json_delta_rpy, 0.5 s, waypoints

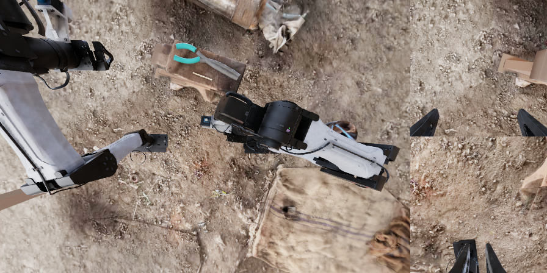R 70 -72 235, -2 25 -97, 99 -10 -4, 21. L 272 350 304, 45 1 -89, 2 -100 0, 94. Camera 47 7 718, -3 0 -100, 2 -100 0

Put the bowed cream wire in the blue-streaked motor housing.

{"right": {"position": {"x": -183.3, "y": -28.8, "z": -69.4}, "rotation": {"roll": -6.9, "pitch": 6.0, "yaw": 9.6}, "grip": 0.17}, "left": {"position": {"x": 0.0, "y": 0.0, "z": 0.1}}}
